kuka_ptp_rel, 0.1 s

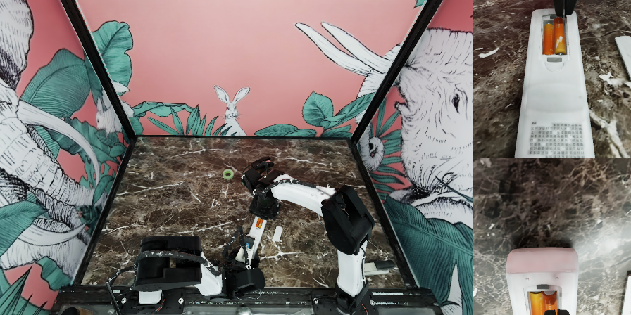R joints 42 114 82 -58 3 66, 278 -62 49, 3 -3 -100, -41 -91 1, 0. L joints -83 107 29 29 -50 -42, 162 -7 15, 80 -34 -50, -38 -93 2, 48. Camera -128 47 889, 64 0 -77, 1 -100 1

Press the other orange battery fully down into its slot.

R: PTP_REL {A1 0.00, A2 0.27, A3 -0.39, A4 0.60, A5 -0.07, A6 0.13}
L: GRIP(33.6)
